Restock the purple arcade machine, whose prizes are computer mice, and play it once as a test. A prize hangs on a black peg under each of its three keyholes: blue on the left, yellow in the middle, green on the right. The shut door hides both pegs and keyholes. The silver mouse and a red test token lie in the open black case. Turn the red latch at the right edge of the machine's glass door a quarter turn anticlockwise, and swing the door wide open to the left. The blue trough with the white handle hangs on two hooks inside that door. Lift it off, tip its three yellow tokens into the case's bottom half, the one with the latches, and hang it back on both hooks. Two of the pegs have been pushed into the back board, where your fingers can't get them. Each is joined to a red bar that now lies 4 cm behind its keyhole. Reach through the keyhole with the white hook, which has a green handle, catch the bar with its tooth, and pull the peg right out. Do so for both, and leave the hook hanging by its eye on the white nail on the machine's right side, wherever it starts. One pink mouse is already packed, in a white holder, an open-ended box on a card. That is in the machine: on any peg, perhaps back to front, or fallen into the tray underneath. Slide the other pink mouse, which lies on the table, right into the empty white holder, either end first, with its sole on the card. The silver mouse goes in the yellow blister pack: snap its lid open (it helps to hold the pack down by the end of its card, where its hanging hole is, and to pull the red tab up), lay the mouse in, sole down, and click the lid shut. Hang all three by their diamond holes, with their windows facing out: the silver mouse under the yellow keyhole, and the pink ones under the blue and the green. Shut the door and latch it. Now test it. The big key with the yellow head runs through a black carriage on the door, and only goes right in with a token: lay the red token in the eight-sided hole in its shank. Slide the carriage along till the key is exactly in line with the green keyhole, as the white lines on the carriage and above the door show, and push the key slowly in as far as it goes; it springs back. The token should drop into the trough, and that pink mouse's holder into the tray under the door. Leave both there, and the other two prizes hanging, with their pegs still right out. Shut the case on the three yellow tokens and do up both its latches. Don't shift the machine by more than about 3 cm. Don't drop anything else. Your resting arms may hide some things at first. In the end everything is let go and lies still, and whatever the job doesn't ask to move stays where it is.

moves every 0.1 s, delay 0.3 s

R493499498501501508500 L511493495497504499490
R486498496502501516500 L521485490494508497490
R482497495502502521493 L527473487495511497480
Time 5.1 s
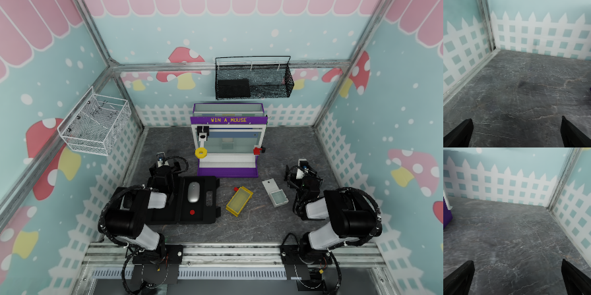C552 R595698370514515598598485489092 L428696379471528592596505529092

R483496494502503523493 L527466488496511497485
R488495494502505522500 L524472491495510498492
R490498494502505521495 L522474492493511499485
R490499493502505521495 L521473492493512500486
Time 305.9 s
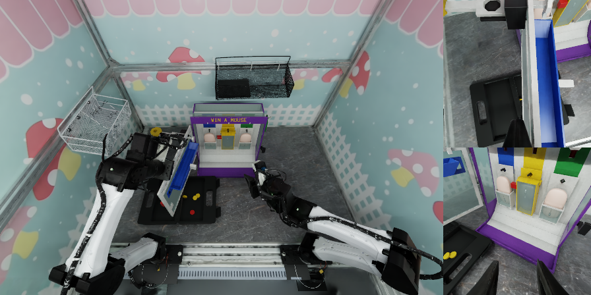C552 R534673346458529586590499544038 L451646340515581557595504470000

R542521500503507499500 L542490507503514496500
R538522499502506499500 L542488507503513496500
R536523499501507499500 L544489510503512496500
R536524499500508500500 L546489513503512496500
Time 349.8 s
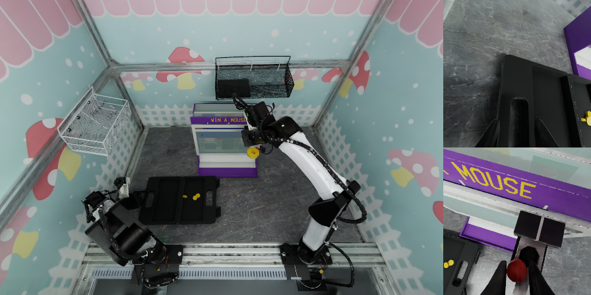C552 R530648373483576563596498528021 L406705341530561573590456501037

R508481501506503504500
R508481501506503504500
R507483500505503503500
R505488500504502502500
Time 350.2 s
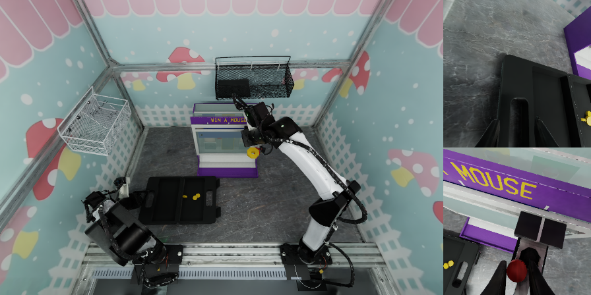C552 R530647373483575564596498528021 L406705341530561573590456501037

R503496501
R501501502
R500504502
R500503501
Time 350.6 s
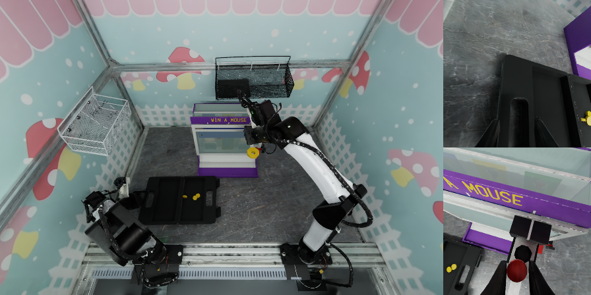C552 R532643373482571568597500526021 L406705341530561573590456501037

R500503501
R500503501
R499502500
hold
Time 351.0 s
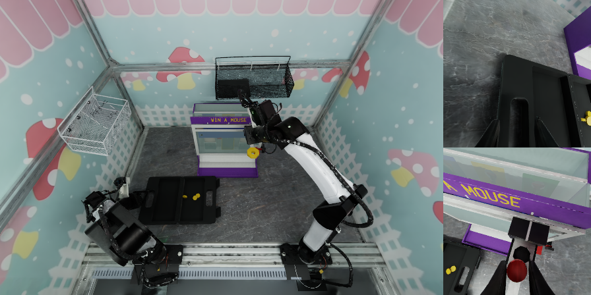C552 R532643374482571568597500525021 L406705341530561573590456501037

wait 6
R499503504
R499505507500500501500
R498508508
R498510509
R498509508
R498508507
R499509507499499501500
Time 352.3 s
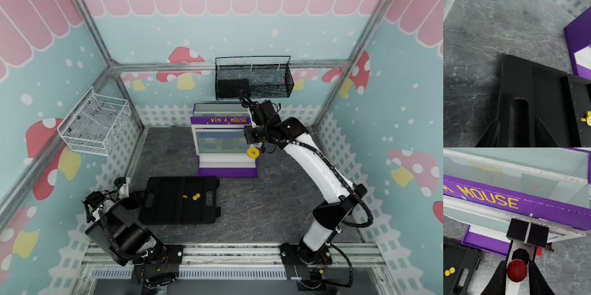C552 R532644375483571569597500525021 L406705341530561573590456501037

R499511506
R498507504
R496505503
R496503502
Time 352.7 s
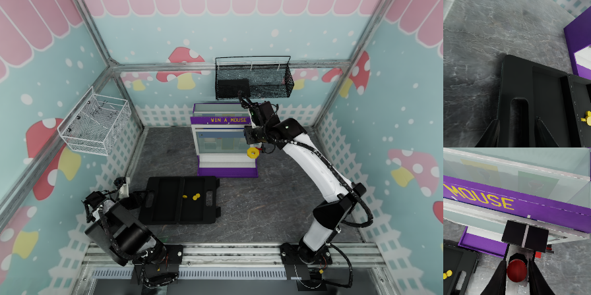C552 R533646376484571569597500523021 L406705341530561573590456501037

R496503501
R496503501
R496504501
R497504501
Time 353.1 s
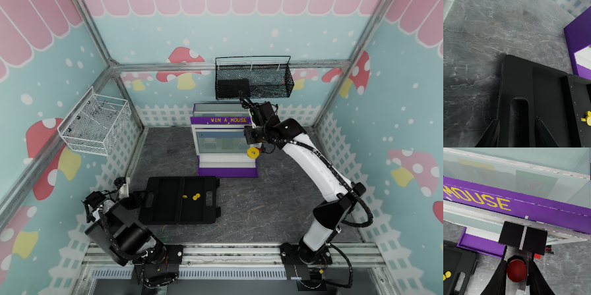C552 R533647377484571569597500523021 L406705341530561573590456501037

R498503501
R499503501
hold
hold
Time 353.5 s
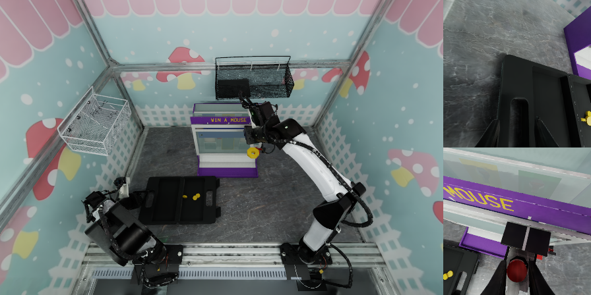C552 R532647377482571568597501524021 L406705341530561573590456501037

hold
hold
R502501500
R503501500
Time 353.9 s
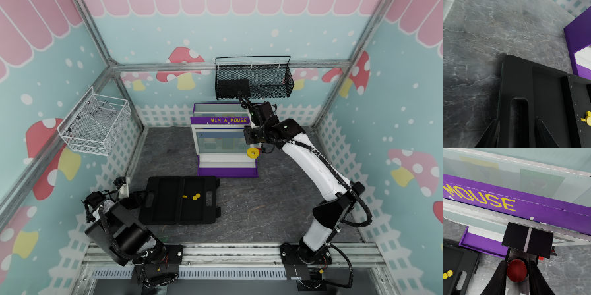C552 R532648377482571568597501525021 L406705341530561573590456501037

R503501500
R501498499
R501498498
R501498498
R501498498
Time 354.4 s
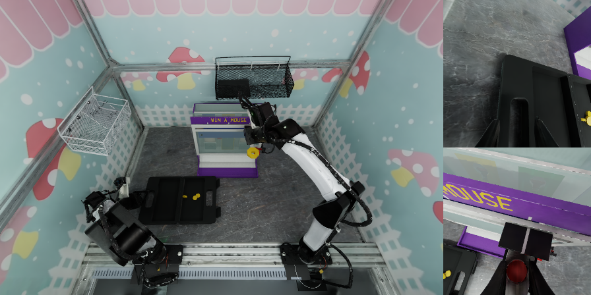C552 R533649378482571568597501525021 L406705341530561573590456501037

R501498497
R501498497
R501498497
R501498497
R501498497
R501498497
R501498498
R501498498
R501498498
R501498498
R500498499
hold
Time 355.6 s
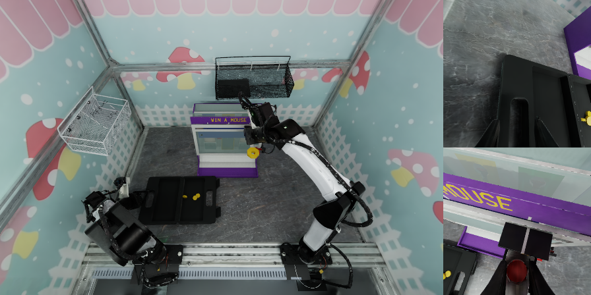C552 R533649377482571568597501525021 L406705341530561573590456501037

R500498501
R500498501
R500498501
R499498501
R500498501
R500498501
R500498501
R499498501
R499499501
R499500501
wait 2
R500500501500501500514
R500500501500501500510
R500500501500501500506
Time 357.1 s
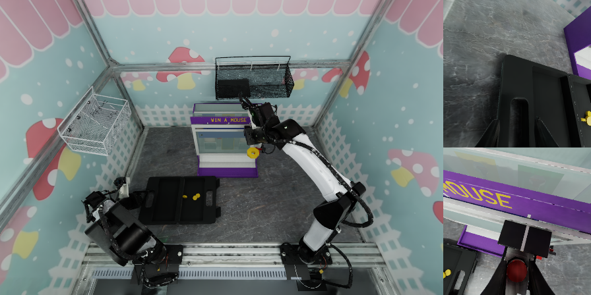C552 R533648377482572567597501525021 L406705341530561573590456501037

hold
hold
hold
hold
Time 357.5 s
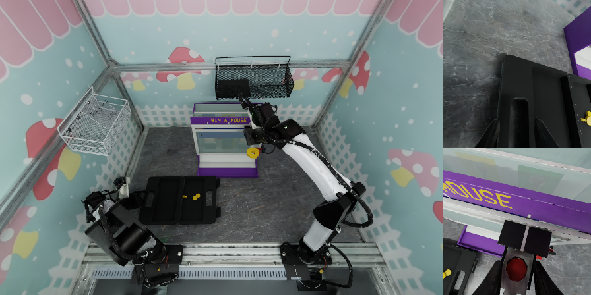C552 R533648377482572567597501525031 L406705341530561573590456501037

R502497495499501499500
R504493490498501497500
R503486489499501498500
R500482490500500499500
R497491492
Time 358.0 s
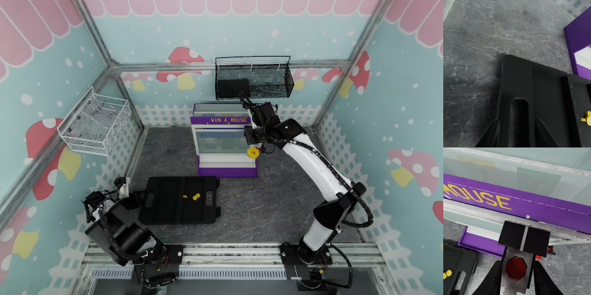C552 R534647376483571568597501524031 L406705341530561573590456501037

R497502494498499498500
R497511497496499497500
R497513498496499497500
R497512499497499498500
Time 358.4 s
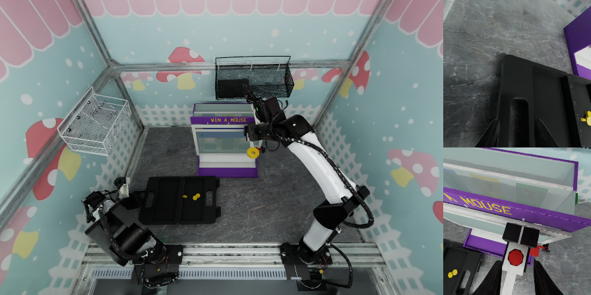C552 R534639374482569570597502523031 L406705341530561573590456501037

R496511500497499498500
R496511500497499498500
R497510500497500498500
R498508500
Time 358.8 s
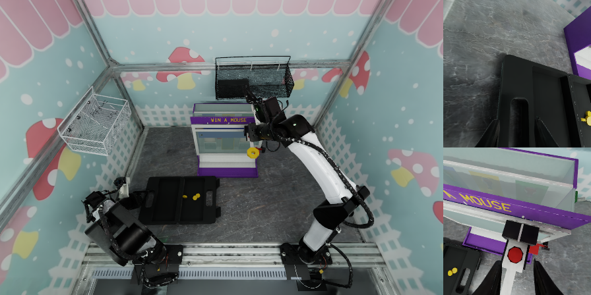C552 R534639374482570570597502524031 L406705341530561573590456501037

R500503500
hold
hold
hold
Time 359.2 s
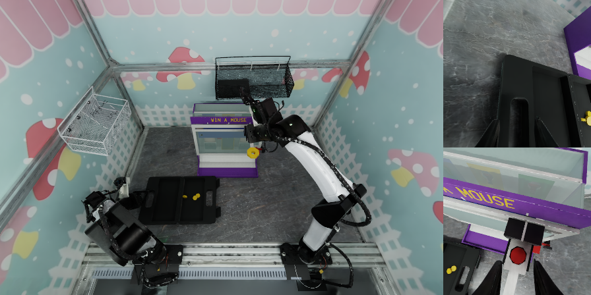C552 R533642374483572567597501524031 L406705341530561573590456501037

R500498491507504501511
R499497482513507502511
R498493474519510504519
R500476475526512507513
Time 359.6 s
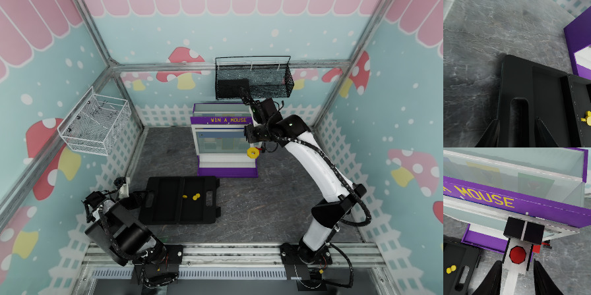C552 R533643374484572568597500523035 L406705341530561573590456501037

R502468480530515510516
R504471483530516510510
R505481487530517510512
R507488490530517510507
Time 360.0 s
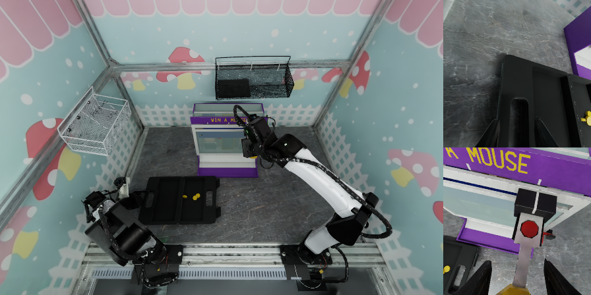C552 R531647362489562578598495518058 L406705341530561573590456501037

R508487497523514509500
R508484500522512510500
R509483501521510511500
R508487498517507509500
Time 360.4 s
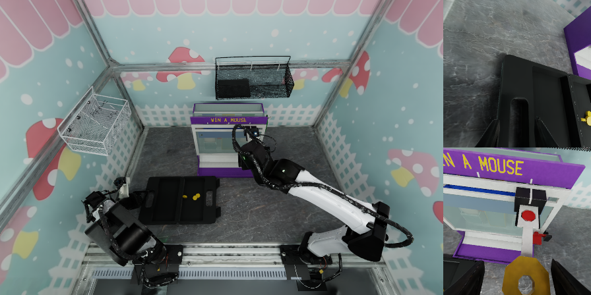C552 R530650357497543590600493507069 L406705341530561573590456501037

R506488499511504506500
R504487501507503505500
R503493500504501503500
R503499499
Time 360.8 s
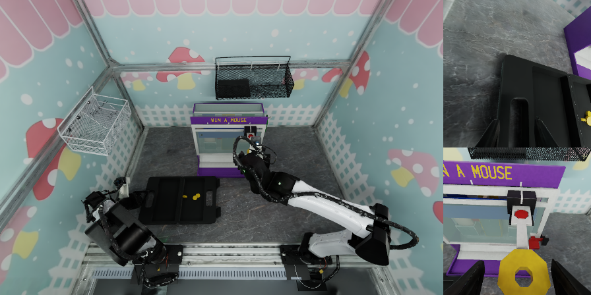C552 R531651357501530595600498499069 L406705341530561573590456501037

R503502498501500500500
R503502498
R502500498
R502500498
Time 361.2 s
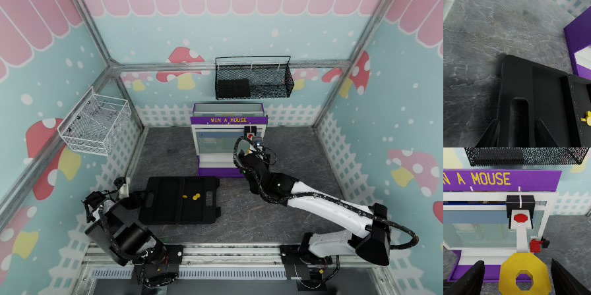C552 R531652358502528596600499498069 L406705341530561573590456501037

R502497498
R502496499
R502495499
R502496499
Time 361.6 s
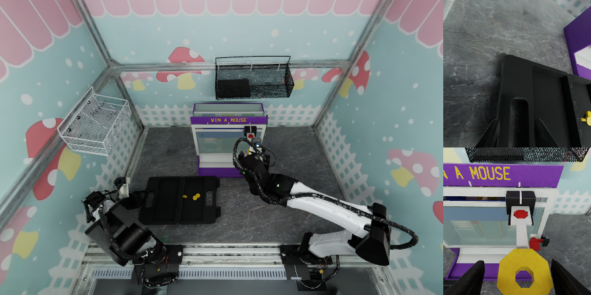C552 R531653357502529596600499498069 L406705341530561573590456501037

R503495499
R503495499
R502495499
R501497499
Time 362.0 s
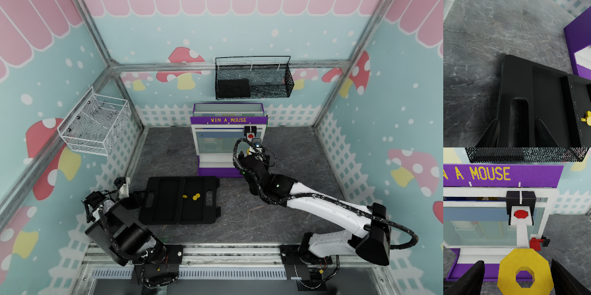C552 R531653357502528596600499498069 L406705341530561573590456501037

hold
hold
hold
R500501500499500499467
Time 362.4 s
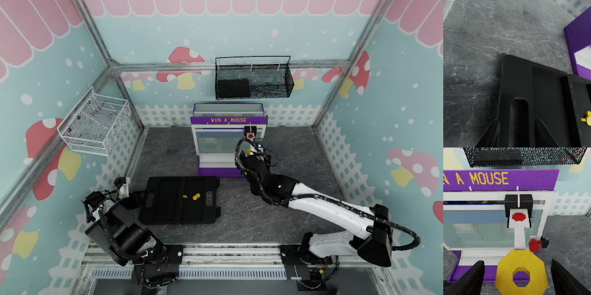C552 R531651357502527596600501498069 L406705341530561573590456501037

R500501500499500499467
R500501500499500499482
R499501500499499500491
R499501500499499500491
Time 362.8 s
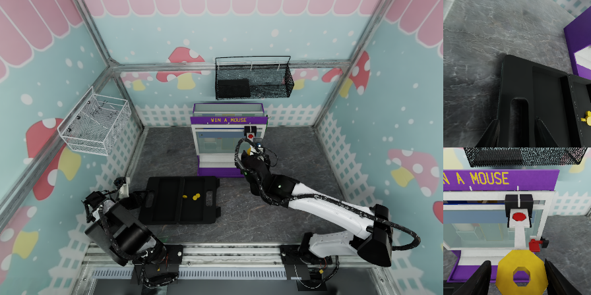C552 R531651357502527596600500498050 L406705341530561573590456501037

R499501500499499500491
hold
hold
hold
hold
hold
R500501500
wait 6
R500501500499500500519
R500501500499500500519
R500499500500501500514
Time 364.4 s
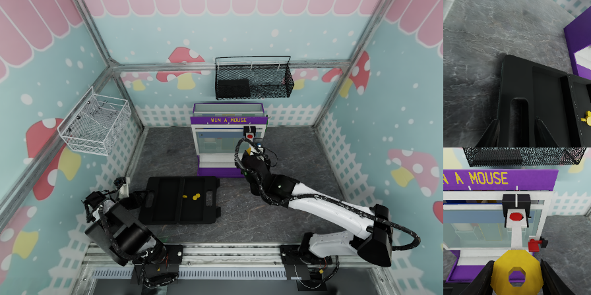C552 R531651357502527596600500498046 L406705341530561573590456501037

R501494502503502502500
R501493503503502502500
R502492503503503503500
R504492491501504502500
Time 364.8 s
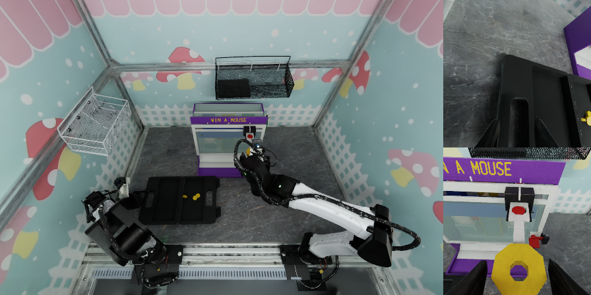C552 R531653356500531595600497500063 L406705341530561573590456501037

R507491482500505502500
R508494481499505501500
R509496479498504500500
R509498481498504500500
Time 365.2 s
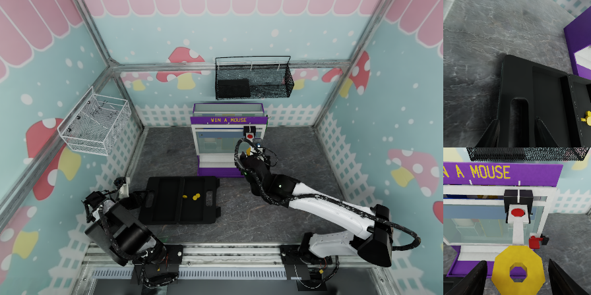C552 R531651355501530595600500499063 L406705341530561573590456501037

R507498481499503500500
R507499484
R506500487500502499477
R504501490500501498477
